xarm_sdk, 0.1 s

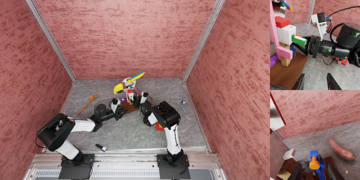R 443 -77 108, 91 40 -8, 34 -85 -40, 40. L 305 14 148, 49 -84 -22, -81 -53 24, 35. Camera -124 -60 889, 64 0 -77, 0 -100 0
right.set_servo_cartesian([442.7, -76.9, 107.7, -101.5, -66.1, -55.9])
right.set_gripper_position(374)
left.set_servo_cartesian([305.1, 14.5, 148.4, 131.8, -71.1, -10.1])
left.set_gripper_position(335)

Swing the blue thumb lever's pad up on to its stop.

right.set_servo_cartesian([442.7, -77.1, 104.7, -102.6, -66.0, -54.7])
right.set_gripper_position(364)
left.set_servo_cartesian([304.9, 14.4, 148.4, 131.8, -71.1, -10.0])
